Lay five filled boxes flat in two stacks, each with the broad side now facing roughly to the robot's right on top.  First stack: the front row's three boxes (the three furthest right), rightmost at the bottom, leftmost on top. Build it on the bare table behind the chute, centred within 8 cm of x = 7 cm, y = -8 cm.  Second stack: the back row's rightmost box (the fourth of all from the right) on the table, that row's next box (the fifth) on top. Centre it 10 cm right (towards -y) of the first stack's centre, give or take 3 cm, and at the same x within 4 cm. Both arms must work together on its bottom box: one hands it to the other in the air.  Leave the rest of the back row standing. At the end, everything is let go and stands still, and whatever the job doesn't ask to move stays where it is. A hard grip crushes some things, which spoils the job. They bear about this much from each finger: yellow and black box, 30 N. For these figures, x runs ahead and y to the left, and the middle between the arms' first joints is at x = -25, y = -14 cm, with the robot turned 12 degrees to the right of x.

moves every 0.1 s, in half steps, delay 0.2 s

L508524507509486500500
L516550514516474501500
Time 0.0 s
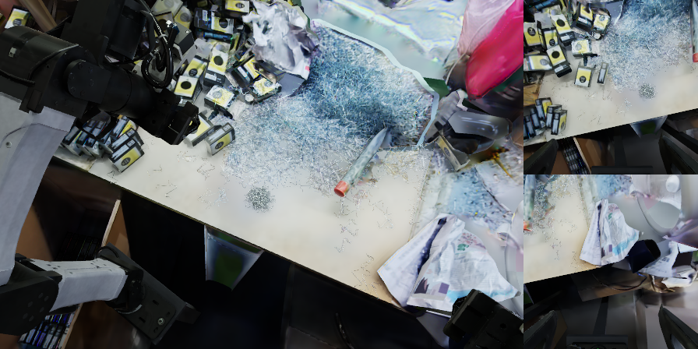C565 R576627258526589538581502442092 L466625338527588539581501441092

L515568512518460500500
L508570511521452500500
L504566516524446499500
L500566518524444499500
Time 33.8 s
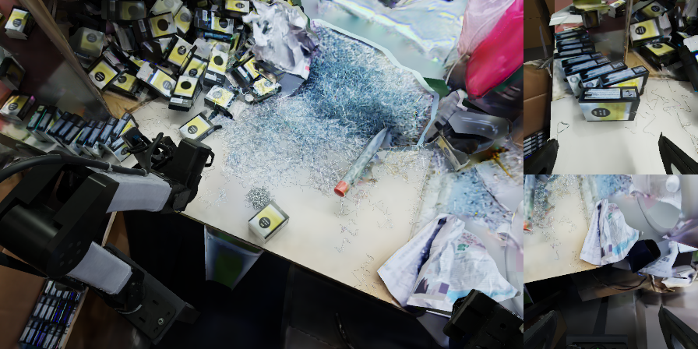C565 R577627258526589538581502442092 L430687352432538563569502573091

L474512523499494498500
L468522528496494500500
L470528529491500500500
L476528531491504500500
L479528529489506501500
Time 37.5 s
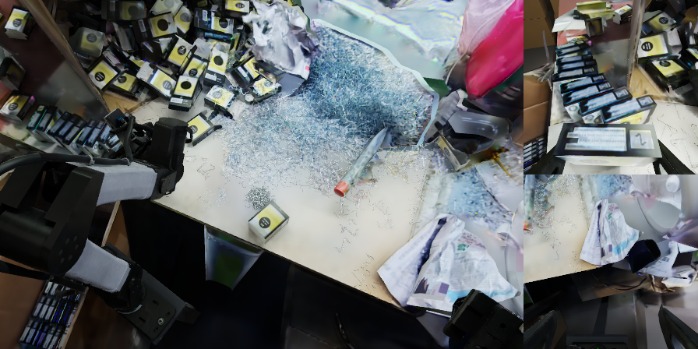C565 R577627258526589538581502442092 L422682359430538560566502575073

L555490475480502479500
L558482485492502472500
L566478492500498462500
L570488479488496461500
L562496481490496464500
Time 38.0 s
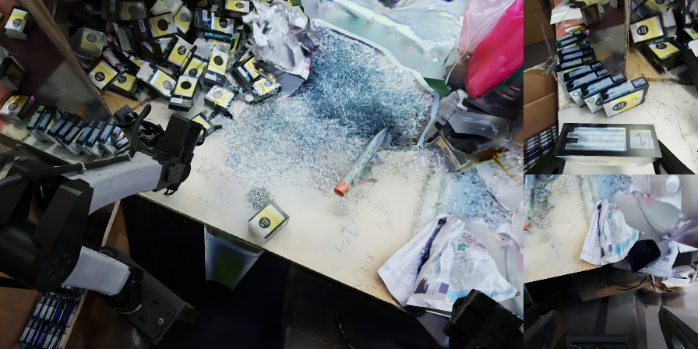C565 R577627258526589538581502442092 L429680354434550555568510573073

L571494485492496459500
L574498472481496460500
L565500477484498465500
L571502476483496464500
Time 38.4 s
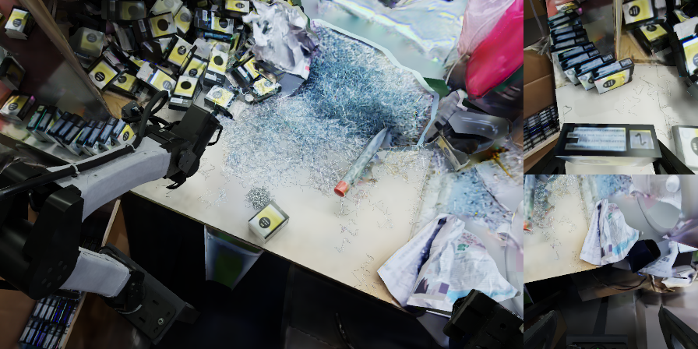C565 R577627258526589538581502442092 L440676350442565549569508572073

L572506464472498465500
L564510471475498470500
L569514468473498467500
L575518458467498468500
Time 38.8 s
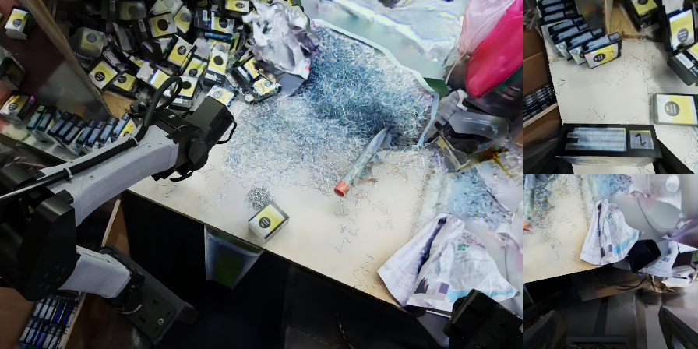C565 R577627258526589538581502442092 L450673347454577544570501571073

L564516464470498473500
L571518463469498471500
L573518454465500469500
L564518459470500473500
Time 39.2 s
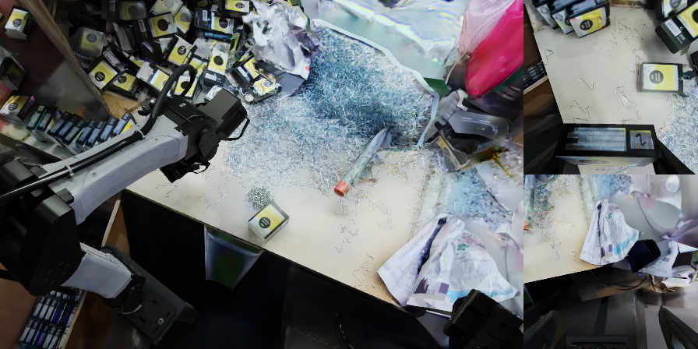C565 R577627258526589538581502442092 L460672342464587535571501571073

L569518455466500470500
L574520447462500470500
L564520455466500475500
L569520450465500473500
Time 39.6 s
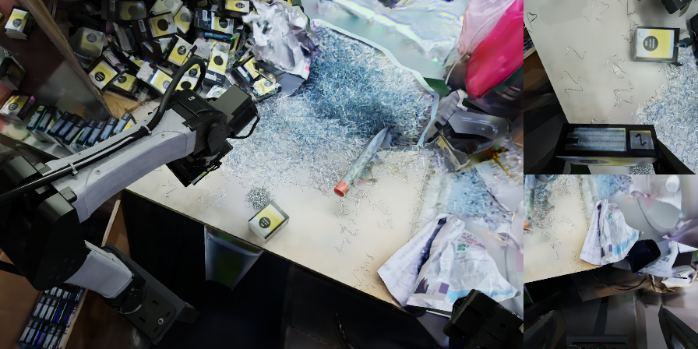C565 R577627258526589538581502442092 L470672337478594524572499570073

L572520444462500470500
L562520451465500476500
L566522445461500473500
L573522441460502471500
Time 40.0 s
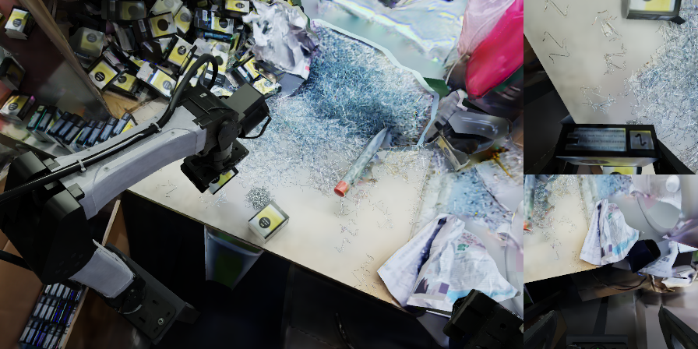C565 R577627258526589538581502442092 L480672332491599513572497569073

L562518447464502474500
L568518444463502472500
L576516442459500470500
L568516448464500474500
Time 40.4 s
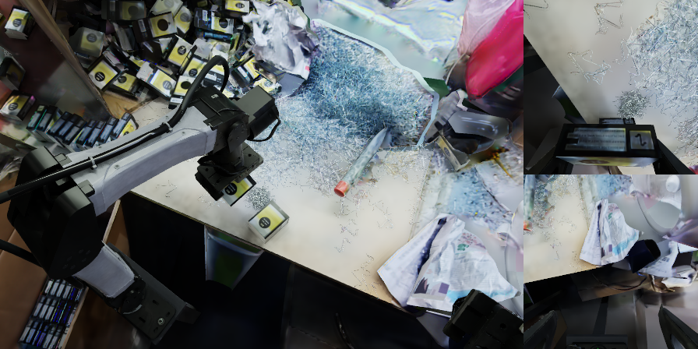C565 R577627258526589538581502442092 L488673326503600500573498568073

L569516447462500470500
L566516449461502469500
L554516453464502474500
L538528457468502483500
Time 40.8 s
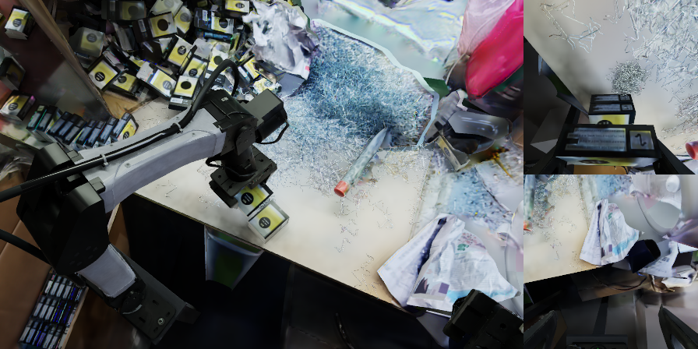C565 R577627258526589538581502442092 L499674321517598488573495568073

L526538464475500491500
L516546467478500496500
L506550465478500501500
L503546467480500501500
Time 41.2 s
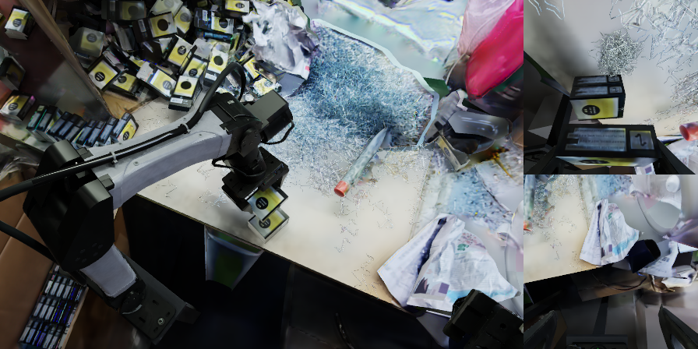C565 R577627258526589538581502442092 L504676319525595482574493567073

L502542470480500501500
L500542470480500501500
L500542470480500501500
L499542469481500503500
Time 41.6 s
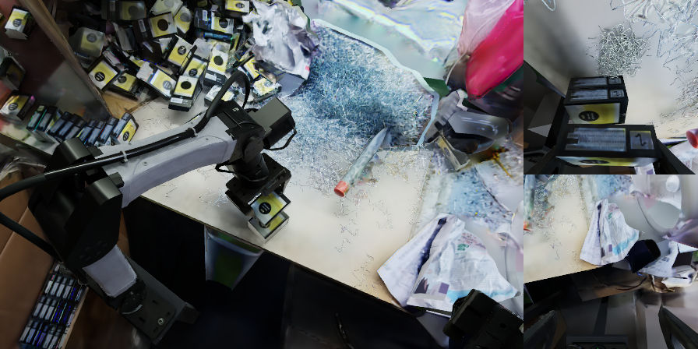C565 R577627258526589538581502442092 L506679318526595481574493567073

L498536471483500502500
L497530472483500502500
L495526473483500502500
L495524473483500502500
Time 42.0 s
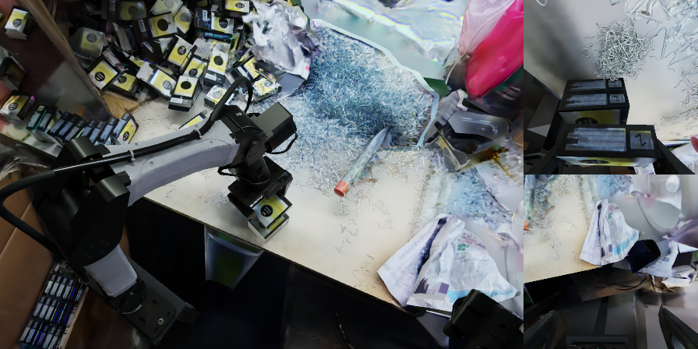C565 R577627258526589538581502442092 L506682317526595481574493567073

L495524473483500502500
L496524475483500502500
L496520480486500503500
L498512488491500500500
L499504494
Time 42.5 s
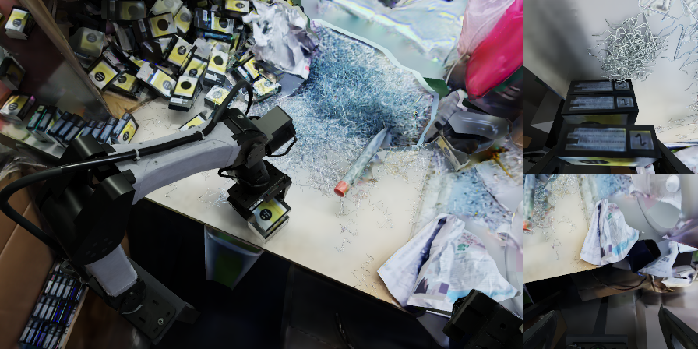C565 R577627258526589538581502442092 L506684315525594476574498567073

hold
hold
hold
hold
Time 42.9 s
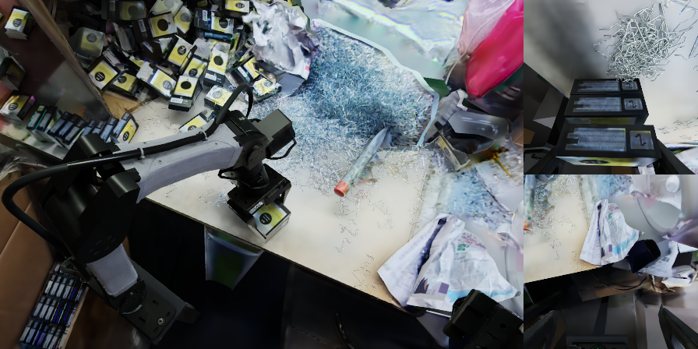C565 R577627258526589538581502442092 L506685314525593473574499567073

L498506501499500503500
L497512499
L497514499498500505500
L497514499
L498508501497500504519
L498506501499500503519
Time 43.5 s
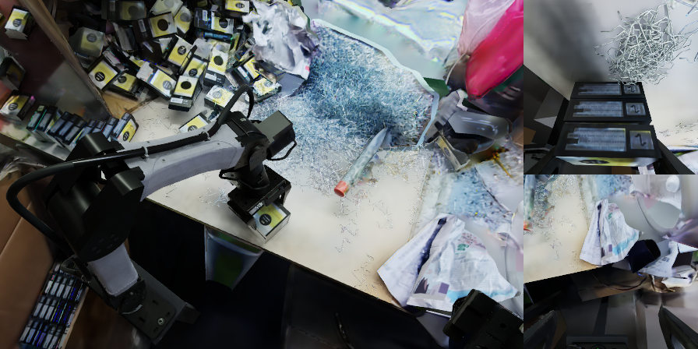C565 R577627258526589538581502442092 L505686313524593472574501568073

L498504501499500503511
hold
hold
hold
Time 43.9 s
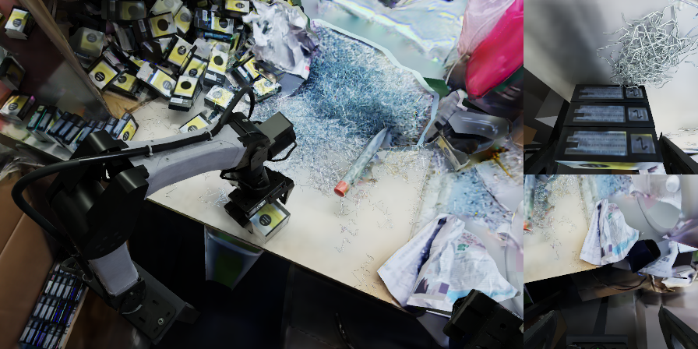C565 R577627258526589538581502442092 L505687313523593471574502567091

L506460508511500490500
L511422512520500478500
L485420528528496490500
L458430545531492506500
L448460548525492518500
L439472564528490524500
L432470568532490526500
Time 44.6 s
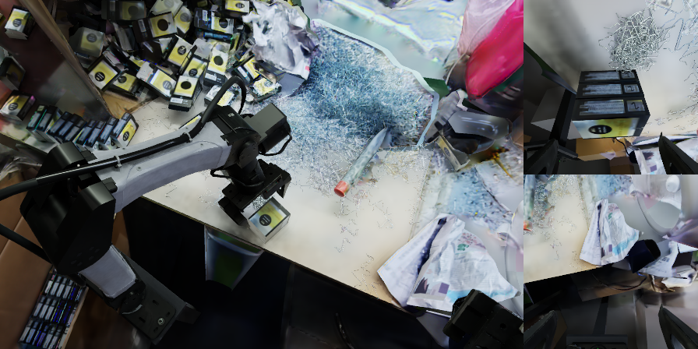C565 R577627258526589538581502442092 L502679316524595480572497569091

L439470564531492524500
L435466566535494527500
L430464569536494529500
L434464564532494526500
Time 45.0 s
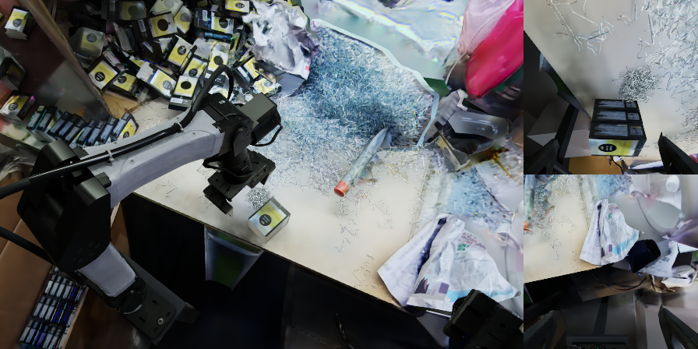C565 R577627258526589538581502442092 L492678322510599489569501573091

L429464567533494528500
L424466570535494531500
L430468564533494528500
L425470564532494531500
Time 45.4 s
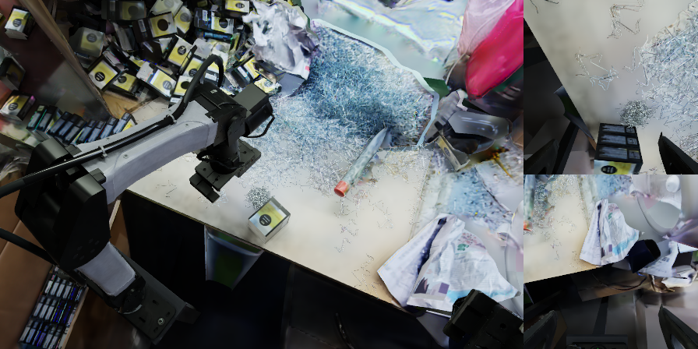C565 R577627258526589538581502442092 L482676330495600499565504576091

L421472564532494535500
L428472561530494532500
L424478561529494534500
L418482564531492538500
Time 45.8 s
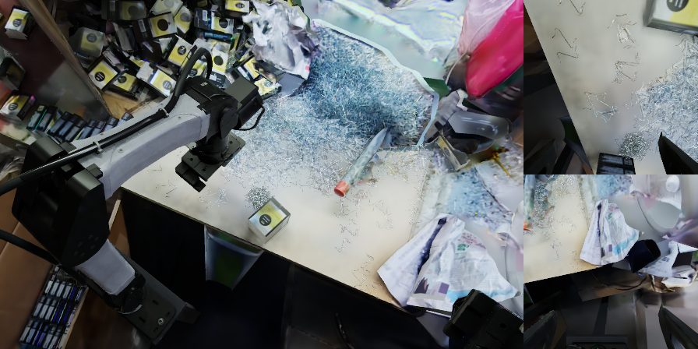C565 R577627258526589538581502442092 L472675337481598510561504579091

L424486558528494535500
L419496556525494539500
L411504554522492542500
L416506547519492540500
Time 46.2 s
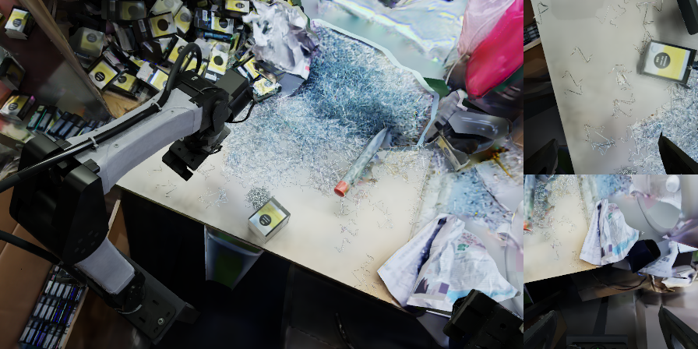C565 R577627258526589538581502442092 L463674345467592520556502583091

L414506548520494542500
L412506551523494544500
L417504544520494542500
L413504541517492545500
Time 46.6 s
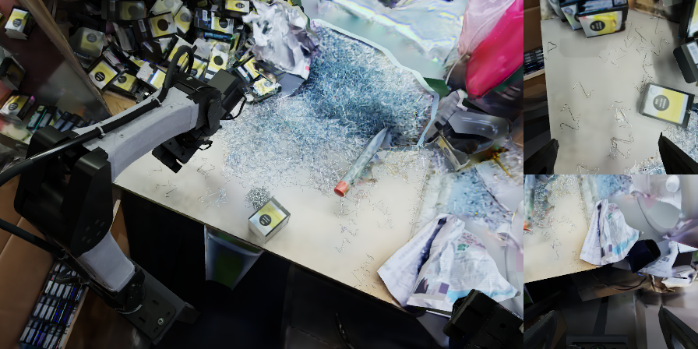C565 R577627258526589538581502442092 L453677353453584527551501586091

L417502544518492543500
L418502541518492543500
L438494524512496535500
L447490519508498532500
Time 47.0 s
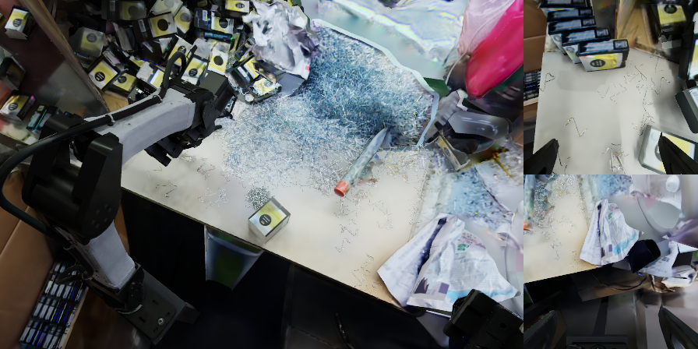C565 R577627258526589538581502442092 L442681361439573531546500589091

L452490521509498529500
L451496519508498528500
L455496513504498525500
L460492510503498523500
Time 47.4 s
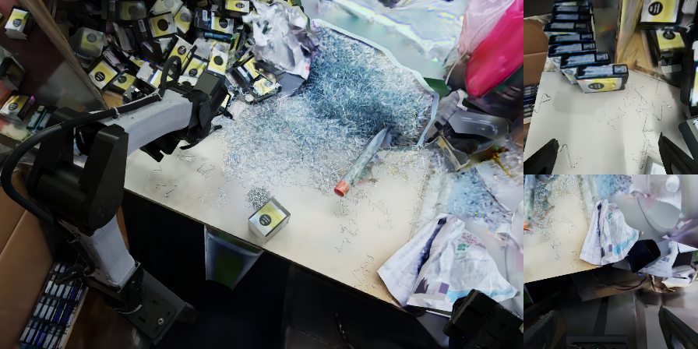C565 R577627258526589538581502442092 L437681364432565534544499590091

L464492510504498520500
L466494509504498520500
L465494507502498521500
L465494507502498521500
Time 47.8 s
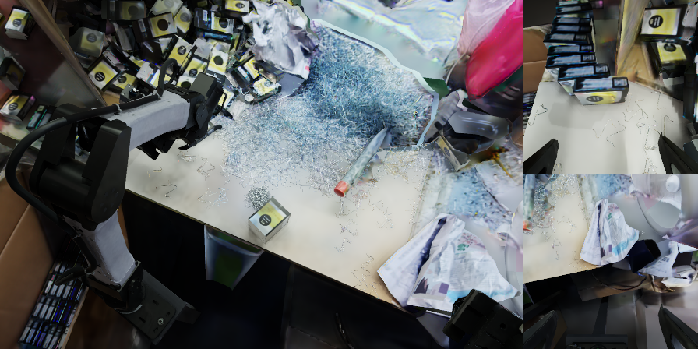C565 R577627258526589538581502442092 L434682366428561535543499590091

L471492504500498518500
L477490499499498516500
L481490499500500513500
L483490498499500512500
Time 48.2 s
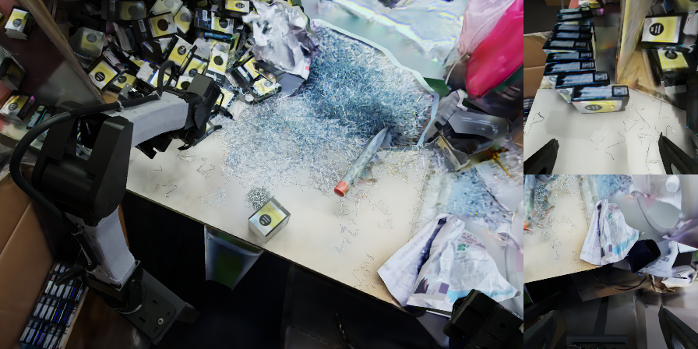C565 R577627258526589538581502442092 L431683367426557535542499591091

L483490498499500512500
L483490498499500512500
L486490499500498509500
L491492500501500506500
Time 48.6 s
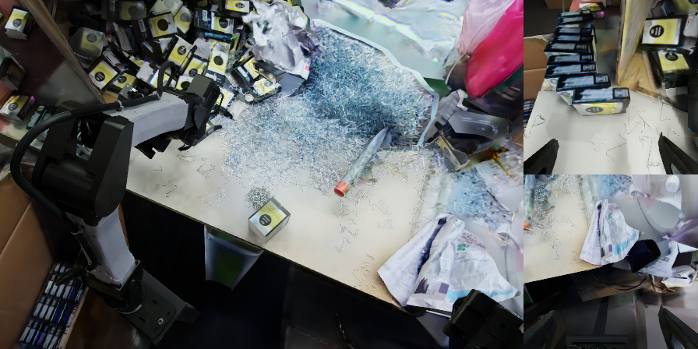C565 R577627258526589538581502442092 L430682367424556535542501591091

L496496500
hold
hold
hold
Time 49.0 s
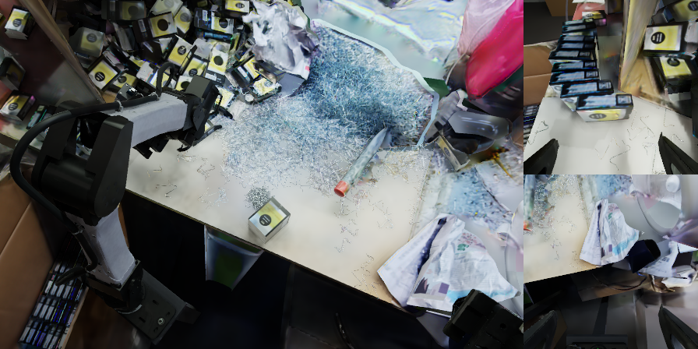C565 R577627258526589538581502442092 L429682367423553535542502591091

hold
L486508503500494500500
L472516506499490498500
L463524511499488498500
L462530513499488498500
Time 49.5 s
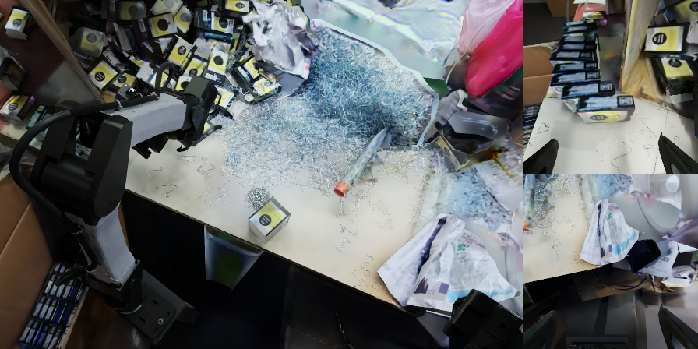C565 R577627258526589538581502442092 L427682367422553533540502592091

L467532515497492499500
L471530513497494499500
L477526512
L481524512
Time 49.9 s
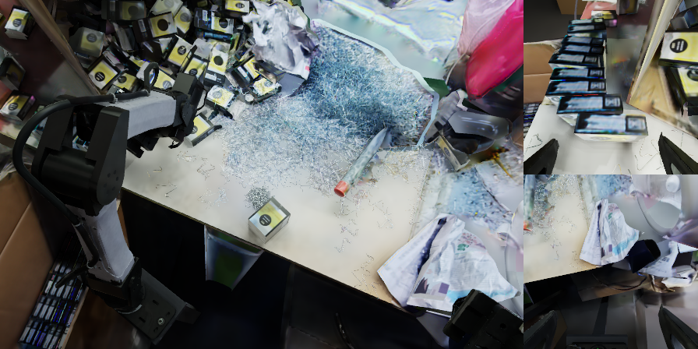C565 R577627258526589538581502442092 L420686370420553529534500594091

L488520507494502501495
L494520501493504499495
L499516498493504499493
L501512497493502499493
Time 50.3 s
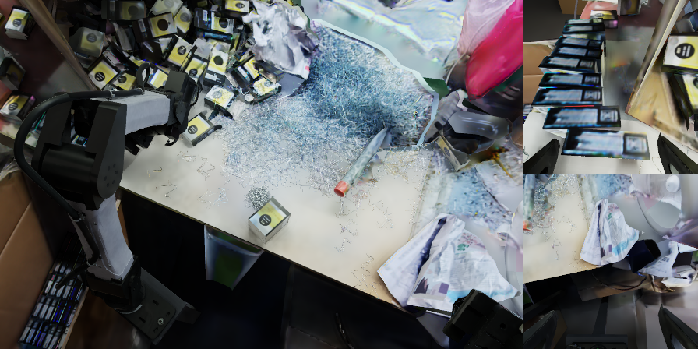C565 R577627258526589538581502442092 L417688372420552529533499594086

L502510499495502498493
L502510499496500497493
L502510499496500497493
L502510499496500497493
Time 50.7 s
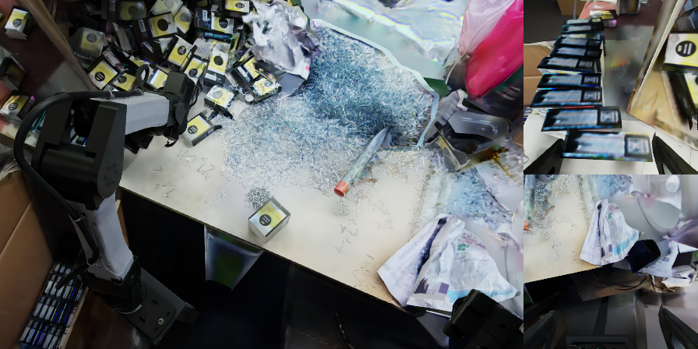C565 R577627258526589538581502442092 L417688371420552529534501594076

L504508500499500498493
L503508501499500498493
L503508501499500498493
L504508500499500498493
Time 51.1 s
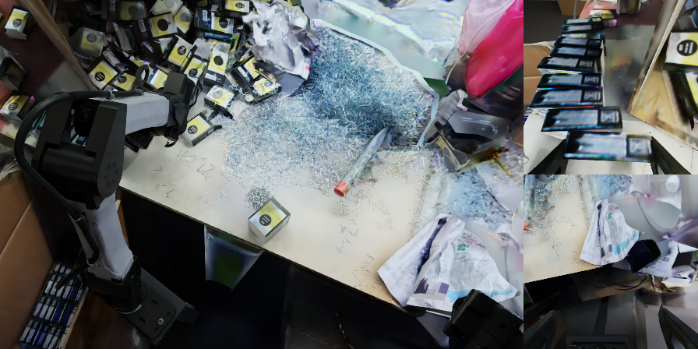C565 R577627258526589538581502442092 L417688371420552528534501594067

L504508500499500498495
L503506501499500498495
L509494500498502496506
L512482498
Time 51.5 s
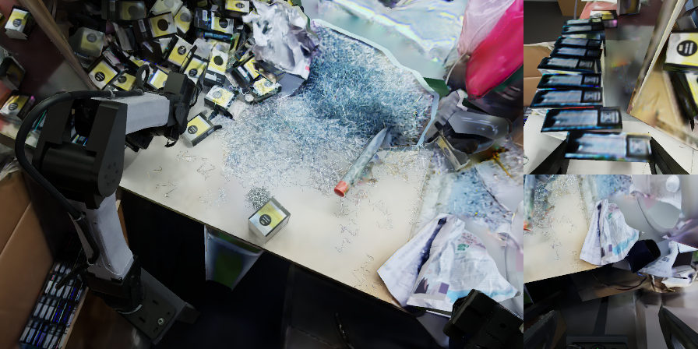C565 R577627258526589538581502442092 L417688371419552528534501594067

L522456495
L528428494
L526432502510500497500
L519438515520500496500
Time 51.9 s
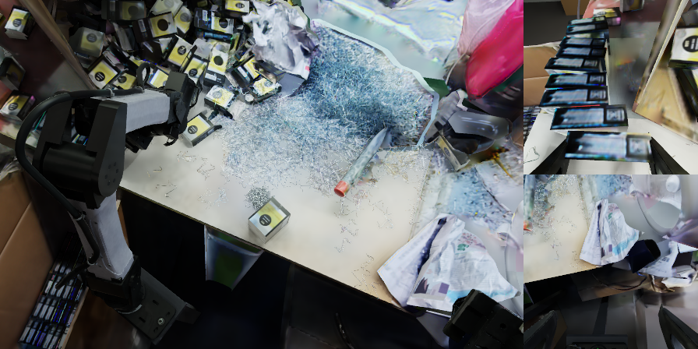C565 R577627258526589538581502442092 L418687368419555523534511594067

L510444519524500499500
L507446514521500500500
L506446515521500500500
L506446515521500500500
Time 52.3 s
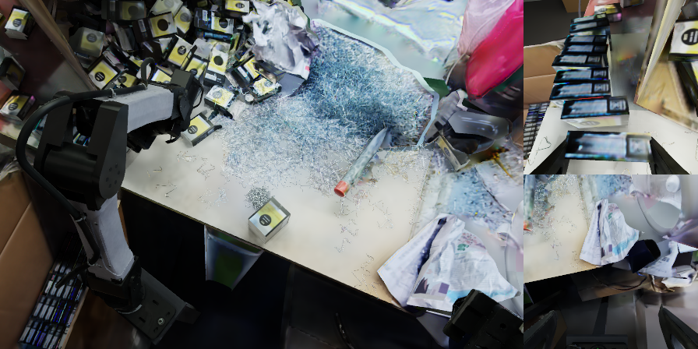C565 R577627258526589538581502442092 L420686368420556523534510594067

L505454513517500502500
L502468508511500503500
L499486503505500504500
L497494499
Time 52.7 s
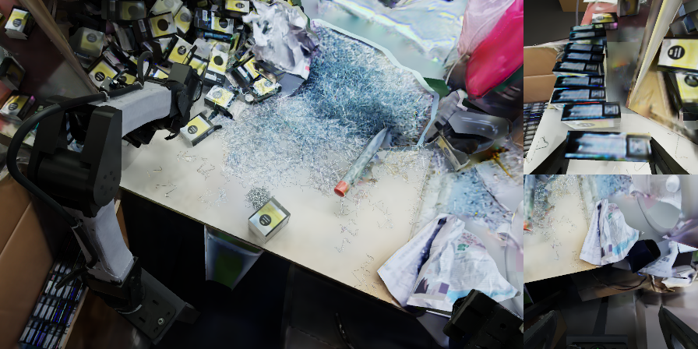C565 R577627258526589538581502442092 L421680370421555528534501594067

L497498499
hold
hold
hold
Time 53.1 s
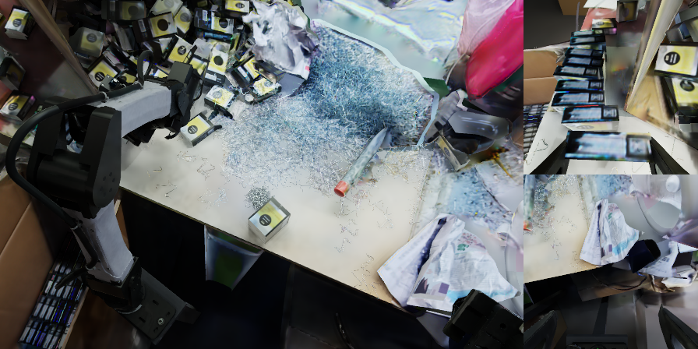C565 R577627258526589538581502442092 L420679370420553528534501594067

hold
R476508519500506509500 L517494489499502489500
R454514538500512518500 L532488479499502478500
R441520547500518525500 L545486474502504470500
R438526546500526530500 L552490475505502463500
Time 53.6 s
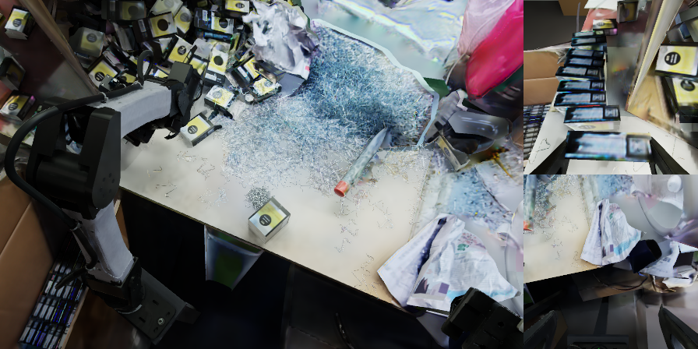C565 R573627261523589539582504443092 L422678368421555528535502594067

R439526548498532530500 L555498471502502461500
R438526546498532530500 L553504467499502460500
R439528548496534531500 L555504467498502458500
R439526548498534530500 L556502466498504458500
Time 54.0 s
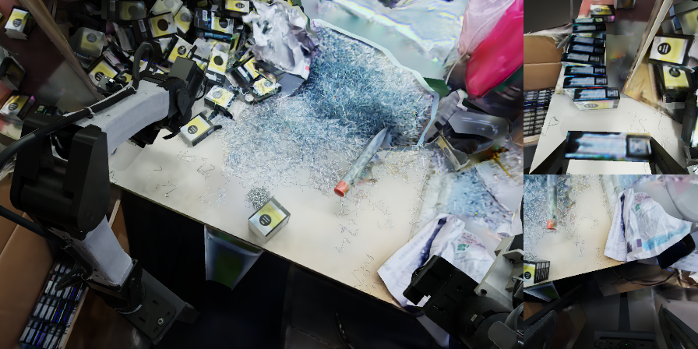C565 R562630269513592537576515437092 L429673365432566532536493593067

R439524548498534530500 L556504466496504459500
R438524549498532530500 L557508463495504460500
R436524554501532531500 L558510460493504461500
R436524554501532531500 L558510460493504461500
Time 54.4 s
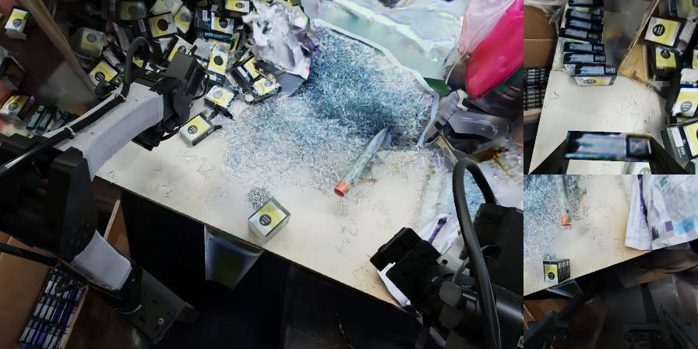C565 R552634277504594535566524428092 L437669360445576535536484592067

R433524553500530534500 L558510460492502459500
R431528553496530536500 L559510458492502459500
R430530551495528534500 L559512458492504459500
R428528552495528534500 L559512458492504459500
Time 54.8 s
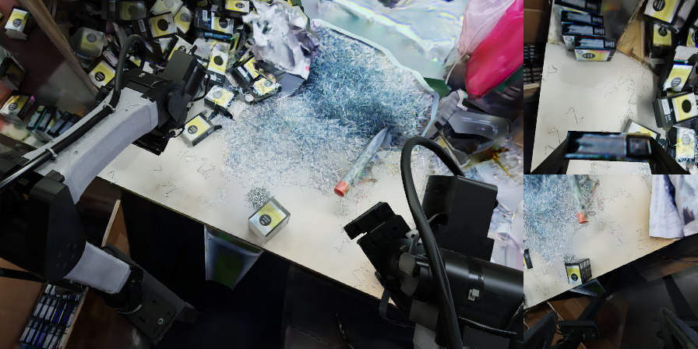C565 R542637286496593536553533422092 L445666356461584537535476591067

R426528553496528536500 L558514456490504460500
R430528551495528534500 L558516456489504463500
R427530550494528535500 L560518455488506461500
R426532548494528535500 L561516452488506461500
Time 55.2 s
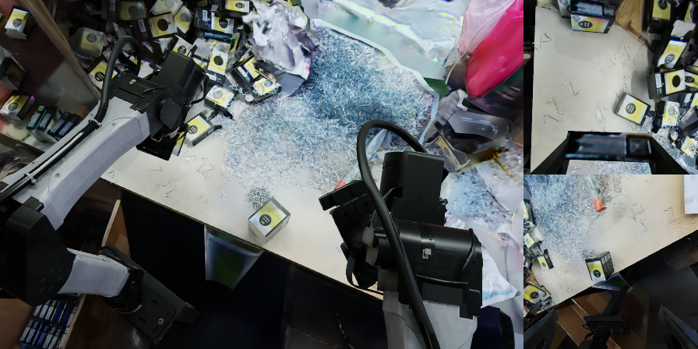C565 R531640296486591539539541418092 L452664351477589540532468589067

R427534546492526536500 L559516453488506461500
R429534545492526536500 L562514454488506461500
R427534546491526534500 L563514456490506460500
R426534544491524534500 L564514459490506460500
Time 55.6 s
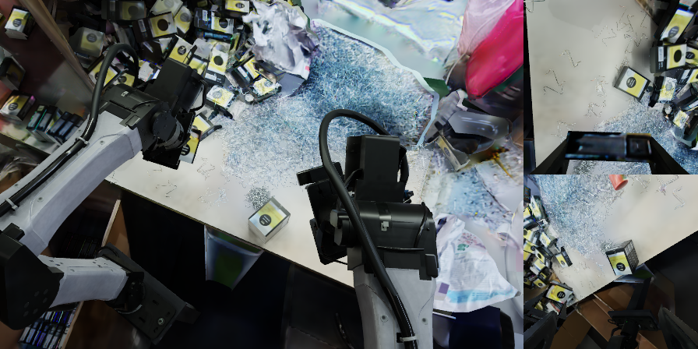C565 R520643305477588542524547415092 L460662345494591540529463588067

R426536544489524535500 L563514457490506460500
R429536545489524535500 L563514457488506461500
R433536540488524533500 L561514457488506464500
R451530523486518525500 L548516468487504471500
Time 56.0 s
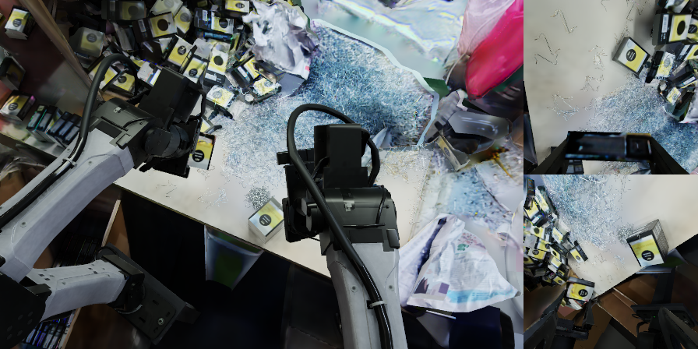C565 R509646315468583546507551414092 L468661341511590542524457587067

R459528517486516521500 L541516471487504475500
R463524520491514518500 L538518473488504477500
R462520522493512517500 L537516471489506479500
R465522514492510515500 L533516473490506481500
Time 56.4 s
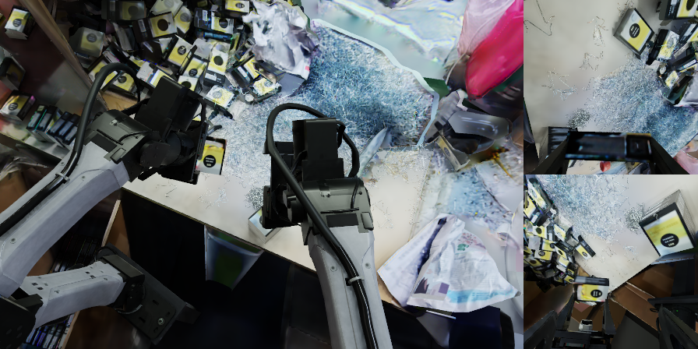C565 R502648320463580547495549413092 L473660338522588542519454587067

R471524513491508514500 L531516477489506483500
R475522509492508511500 L527518479488504486500
R477524508492506511500 L525518480488504486500
R477522508492506511500 L524518481489506488500
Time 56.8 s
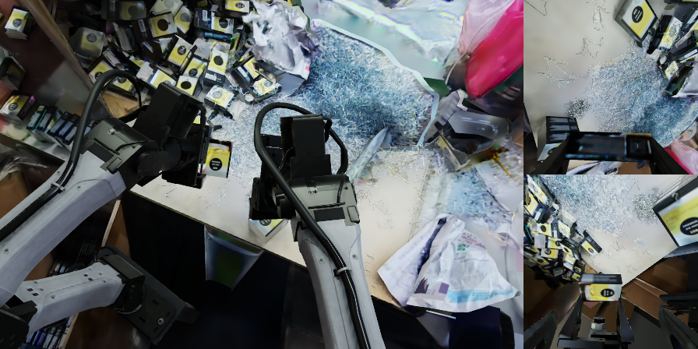C565 R498649323460578549489549413092 L476659336528587542517453587067

R479524507491504509500 L524518481489506488500
R478526505491504509500 L522518482489506488500
R484520504494502506500 L518518483490506489500
R487516500494502506500 L518518486489504492500
